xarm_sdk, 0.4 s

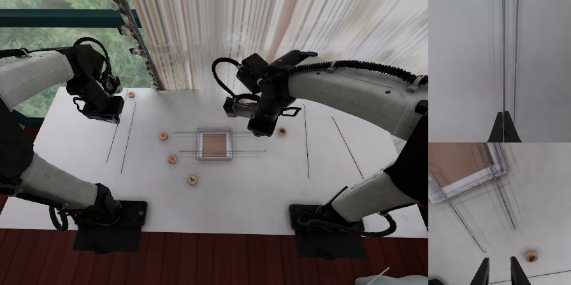R 241 -119 85, 1 1 -100, 94 -35 0, 24. L 281 336 63, -1 0 -100, -2 -100 0, 2. Camera -38 2 614, 41 2 -91, 2 -100 -1
right.set_servo_cartesian([240.9, -119.3, 85.2, 179.8, -0.9, 69.4])
right.set_gripper_position(215)
left.set_servo_cartesian([280.7, 336.3, 62.5, 179.8, 0.7, -1.1])
left.set_gripper_position(20)

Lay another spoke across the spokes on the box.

right.set_servo_cartesian([237.0, -181.7, 83.8, 179.7, -0.5, 58.8])
right.set_gripper_position(214)
left.set_servo_cartesian([266.1, 279.8, 76.3, 179.8, -0.2, 0.1])
left.set_gripper_position(0)
